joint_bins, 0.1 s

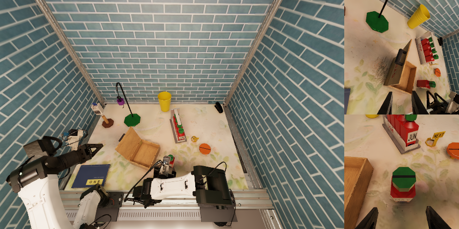R joints 89 107 69 -72 53 113, 143 -41 104, 79 -23 -57, -27 -96 2, 68. L joints 36 45 61 -78 49 9, 186 284 270, 70 -42 -57, -1 -81 58, 26. Camera -58 -60 801, 64 -1 -77, -1 -100 1

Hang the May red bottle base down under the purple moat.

124 127 124 138 129 122 181 128 128 128 128 128 128 70
